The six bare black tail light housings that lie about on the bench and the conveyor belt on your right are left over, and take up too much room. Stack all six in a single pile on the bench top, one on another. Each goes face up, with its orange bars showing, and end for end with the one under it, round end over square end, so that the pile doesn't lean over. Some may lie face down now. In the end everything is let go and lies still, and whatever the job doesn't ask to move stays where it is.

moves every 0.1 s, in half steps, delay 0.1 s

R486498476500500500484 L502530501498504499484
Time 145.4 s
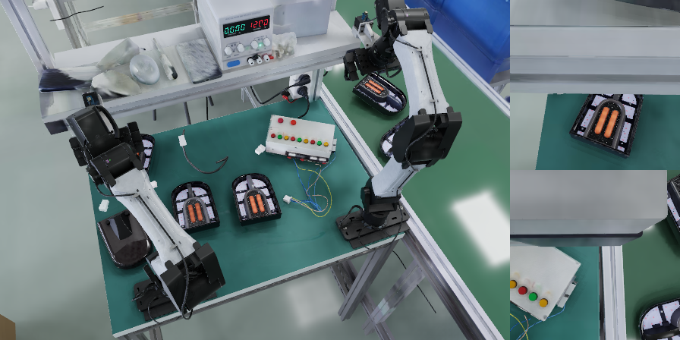C555 R574687459487589544595498531095 L418686405471555578594502534095

R471496453499502502484 L504560501497510500484
R469494446499502502491 L506566502497512500491
R466496434497504503500 L506566505500514503500
R467506429493508502500 L505556509505516507500
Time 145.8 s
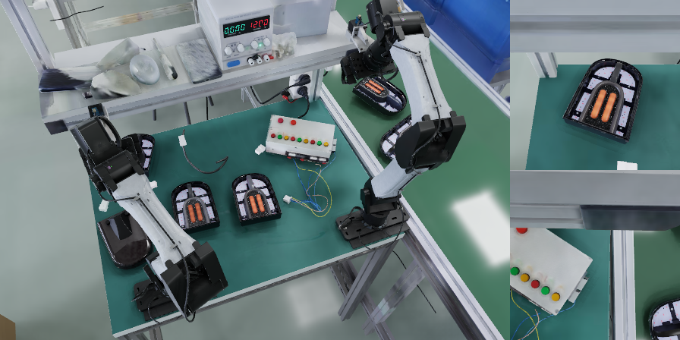C555 R569687455486589544594498533079 L419696404475560576595501531079

R461518422489508501500 L507566511505518507500
R475514441489510501500 L504544511505514507500
R477522445487512500500 L503542515505516507500
R472528449487512500500 L502546517507516508500
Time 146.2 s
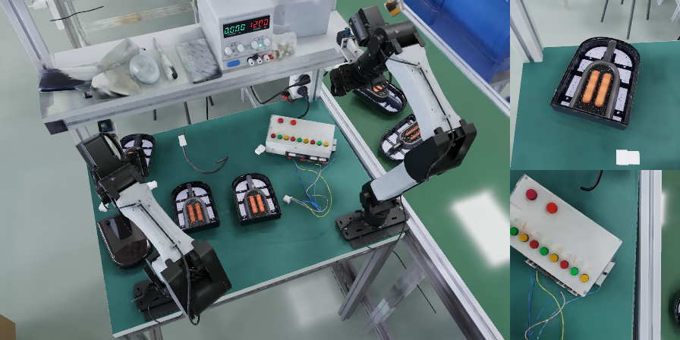C555 R561688445485590540594500535079 L420708404479562576597501525079

R460540439484508497500 L503568518505518507500
R472528452488510498500 L503552515505514504500
R474528459488512498500 L496544530505516504500
R469532459487514497500 L489540545503518505500
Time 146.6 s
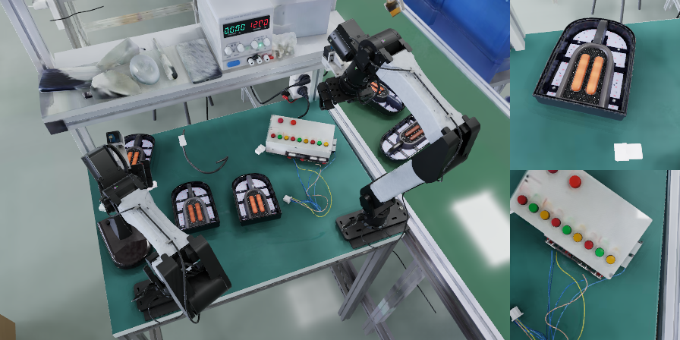C555 R554694438485593534593502535079 L421720405484563576598501519079

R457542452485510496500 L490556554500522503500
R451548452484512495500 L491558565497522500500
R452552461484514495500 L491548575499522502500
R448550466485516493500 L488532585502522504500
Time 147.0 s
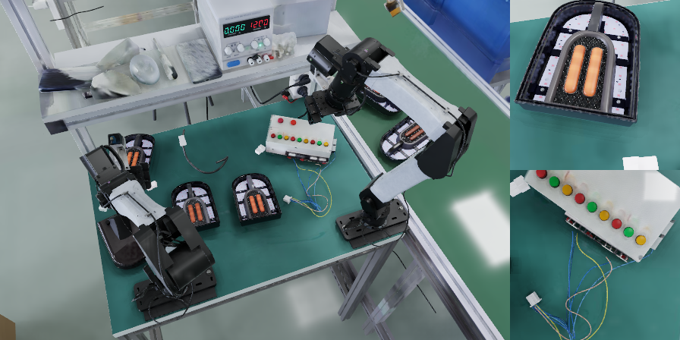C555 R546700430487596526593503536079 L419731412491568573599499513079

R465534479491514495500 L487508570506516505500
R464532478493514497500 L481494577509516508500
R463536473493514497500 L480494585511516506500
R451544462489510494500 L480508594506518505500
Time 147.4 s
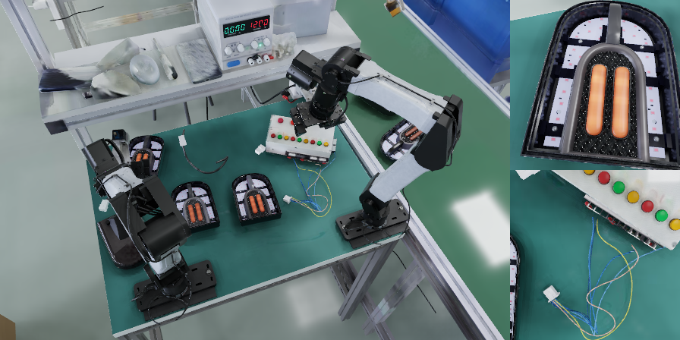C555 R538707425490597520595503532079 L417738421497570571600499506079

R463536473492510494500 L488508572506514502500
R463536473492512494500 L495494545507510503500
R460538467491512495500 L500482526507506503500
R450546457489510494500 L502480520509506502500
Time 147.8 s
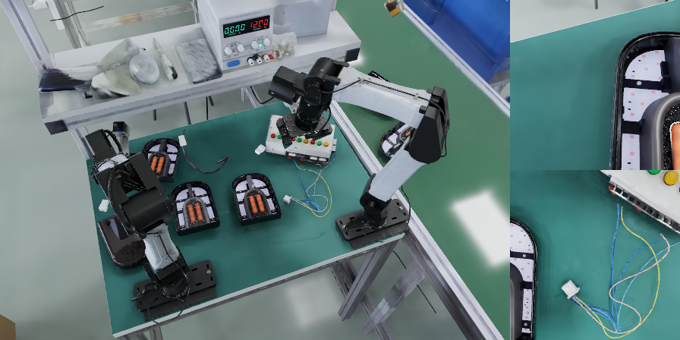C555 R531713420493598516595501530079 L415742429500571570600499501079

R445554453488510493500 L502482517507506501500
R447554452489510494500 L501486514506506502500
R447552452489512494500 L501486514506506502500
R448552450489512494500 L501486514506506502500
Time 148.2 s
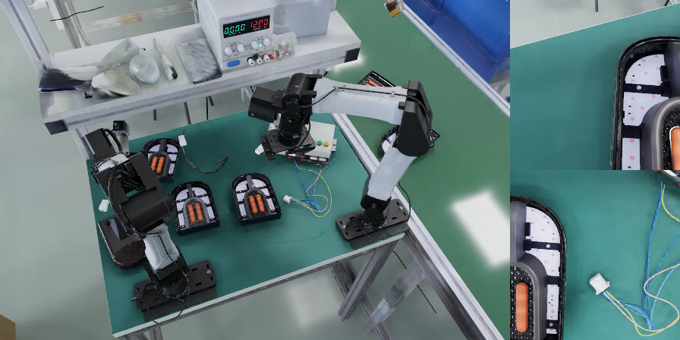C555 R521721413496599512596500529079 L415741430500571571600500501079

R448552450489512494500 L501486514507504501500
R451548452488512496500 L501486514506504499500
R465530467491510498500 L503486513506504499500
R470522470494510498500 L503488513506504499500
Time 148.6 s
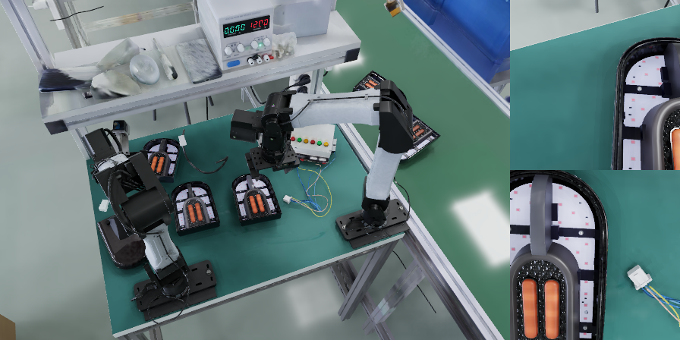C555 R513730406500600507596498527079 L414741430500570571600500500079

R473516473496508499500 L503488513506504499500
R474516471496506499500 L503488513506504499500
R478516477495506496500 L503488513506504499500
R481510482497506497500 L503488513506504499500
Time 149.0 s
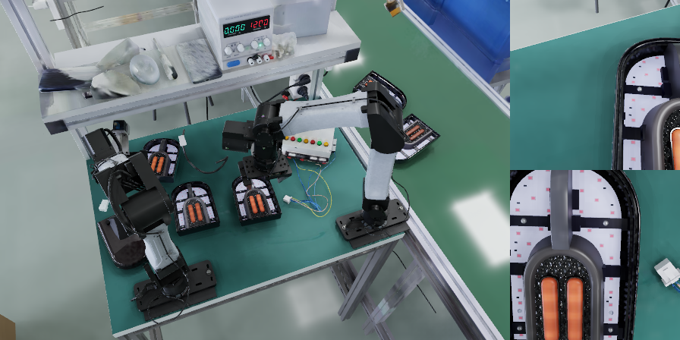C555 R508734402500600505597499524079 L414741430500570571600500500079

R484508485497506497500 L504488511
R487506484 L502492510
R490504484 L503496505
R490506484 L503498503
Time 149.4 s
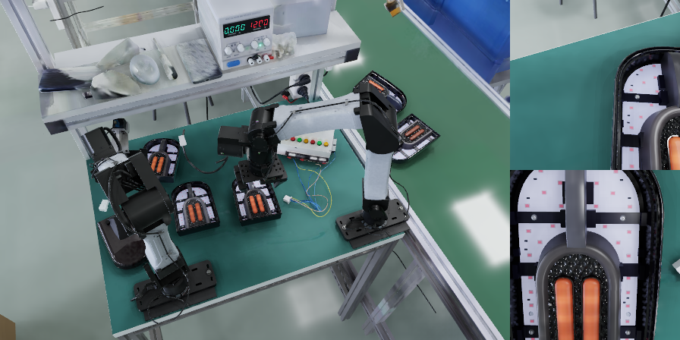C555 R506736400500600504597499522079 L415740431500569573600500499079

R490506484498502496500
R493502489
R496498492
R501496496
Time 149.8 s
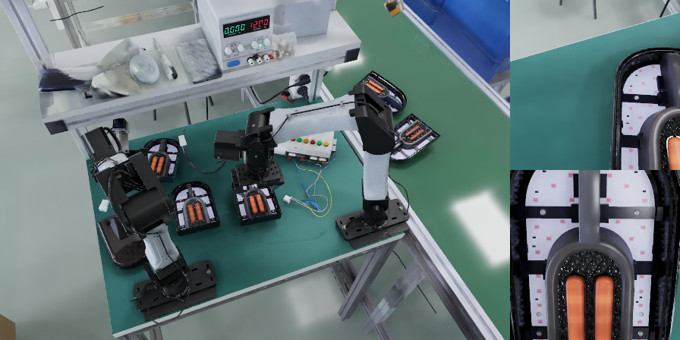C555 R504737399500600503598499522079 L415740431500569573600500499079

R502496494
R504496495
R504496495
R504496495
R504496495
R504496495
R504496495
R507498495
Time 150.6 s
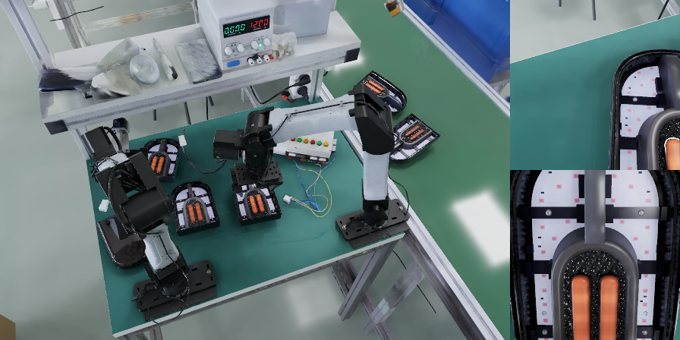C555 R503737399500600503598500521079 L415739432501568573600500499079

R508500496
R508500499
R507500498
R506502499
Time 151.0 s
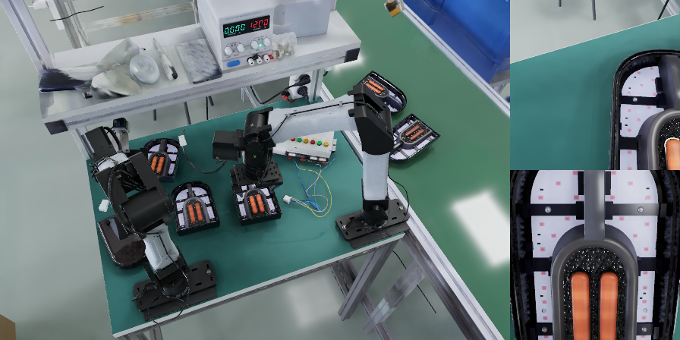C555 R504737398500600503598499521079 L415739432501568573600500499079

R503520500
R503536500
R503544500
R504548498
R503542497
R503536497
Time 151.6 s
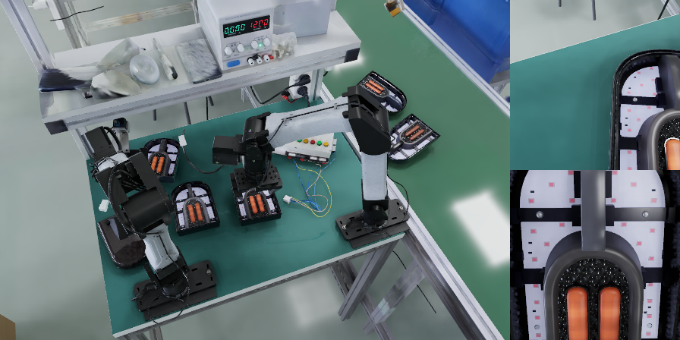C555 R503742398501600503598498521079 L415739432501568573600500499079

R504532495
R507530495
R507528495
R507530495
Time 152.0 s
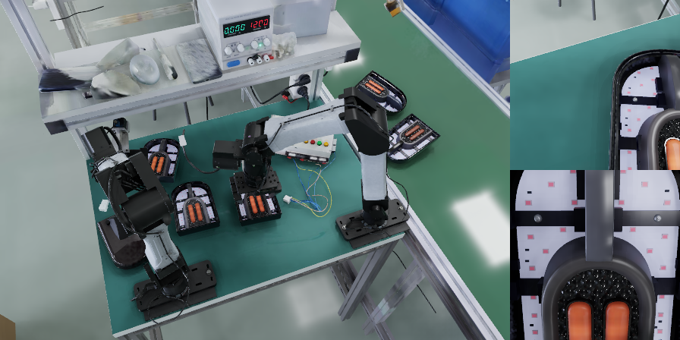C555 R503745398501600503598499521079 L415739432501568573600500499079

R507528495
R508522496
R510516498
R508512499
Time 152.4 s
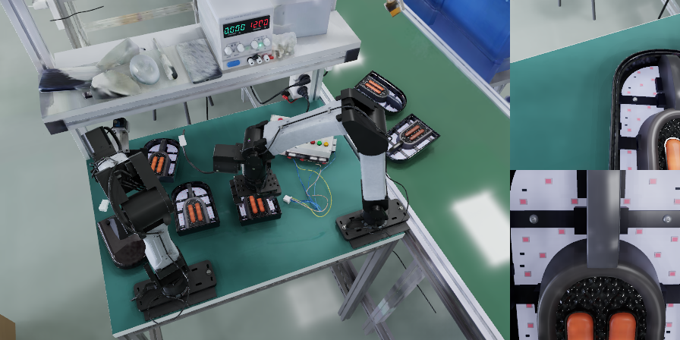C555 R503748397500600503598499521079 L415739432501568573600500499079

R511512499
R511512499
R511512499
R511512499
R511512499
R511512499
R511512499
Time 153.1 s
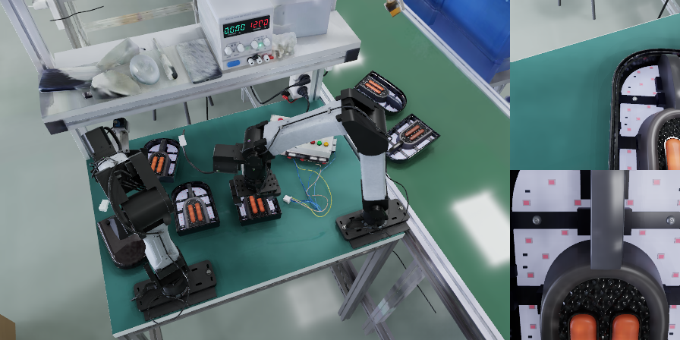C555 R503748397500600503598499521079 L415739432501568573600500499079

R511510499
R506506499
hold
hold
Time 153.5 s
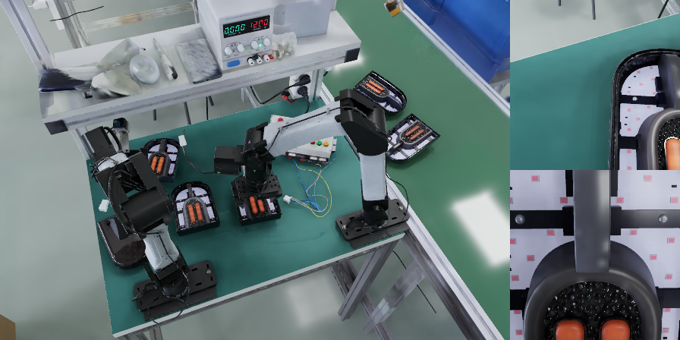C555 R504749397502600503598498521079 L415739432501568573600500499079

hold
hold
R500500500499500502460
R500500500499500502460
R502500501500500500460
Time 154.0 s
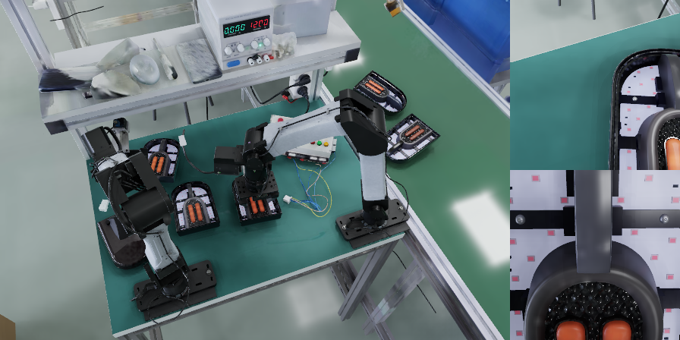C555 R504749397502600503598498521060 L415739432501568573600500499079

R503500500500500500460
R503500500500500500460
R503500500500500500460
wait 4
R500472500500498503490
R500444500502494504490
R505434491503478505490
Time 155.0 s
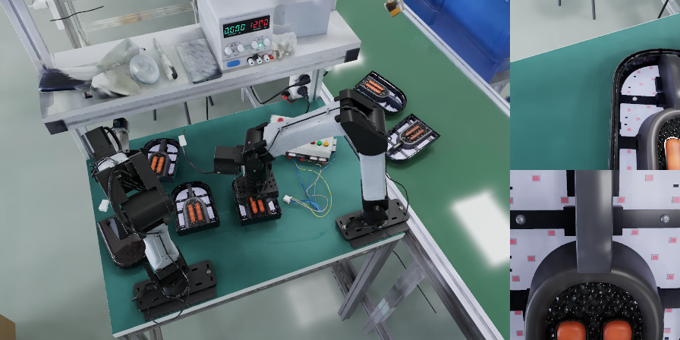C555 R504749397502600503598497521060 L415739432501568573600500499079

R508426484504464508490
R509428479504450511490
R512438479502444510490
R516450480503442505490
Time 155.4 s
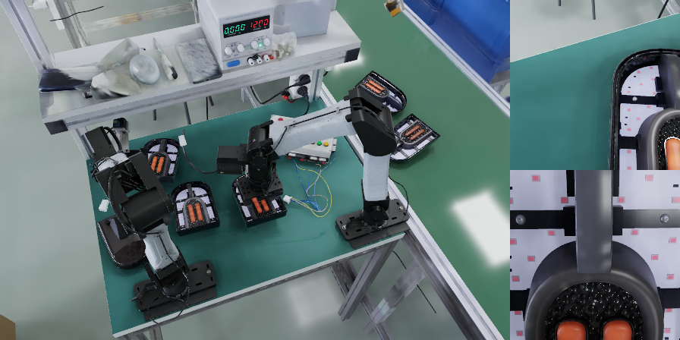C555 R506743394501600503594498535060 L415739432501568573600500499079

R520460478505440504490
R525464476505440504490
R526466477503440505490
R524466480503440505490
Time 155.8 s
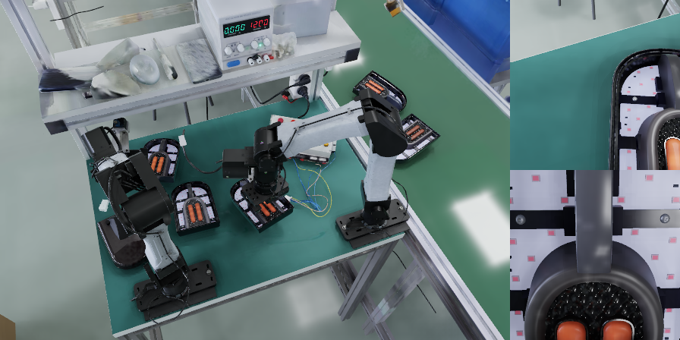C555 R510740390500600503581498559060 L415739432501568573600500499079

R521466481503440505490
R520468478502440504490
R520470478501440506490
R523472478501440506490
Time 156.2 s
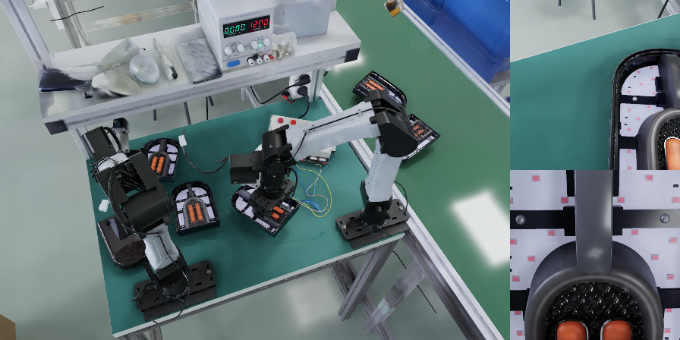C555 R513738386499600503562498579060 L415739432501568573600500499079

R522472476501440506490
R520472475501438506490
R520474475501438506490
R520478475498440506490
